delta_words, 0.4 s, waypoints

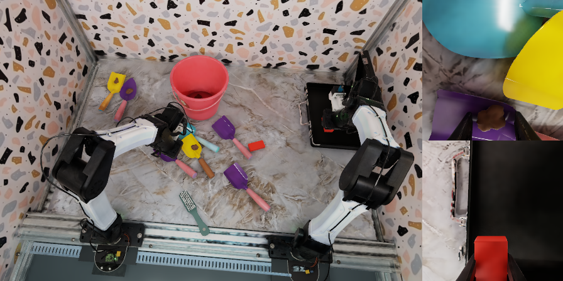R 447 798 492, 2 92 38, 100 -1 -3, 28. L -137 873 409, 7 98 16, 90 0 -44, 39. Camera 891, 1 89 46, 100 -2 0

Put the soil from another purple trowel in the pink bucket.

R right 22 down 58 away 7 tipnear 1 cw 5 close 28 L right 1 down 10 tipnear 1 close 11
